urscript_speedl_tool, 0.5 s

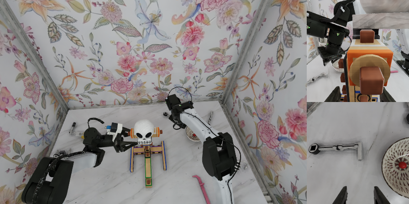R 139 748 562, 21 87 44, 78 12 -61, 36. L -99 643 393, 100 -5 6, 6 0 -100, 54. Camera 866, -2 72 70, 100 2 0

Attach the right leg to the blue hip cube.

speedl(in_tool([0.006, -0.020, 0.069, -0.09, -0.07, -0.10]), a=5) # right
rq_move(159) # right
speedl(in_tool([0.000, 0.000, 0.000, 0.00, 0.00, 0.00]), a=5) # left
rq_move(109) # left
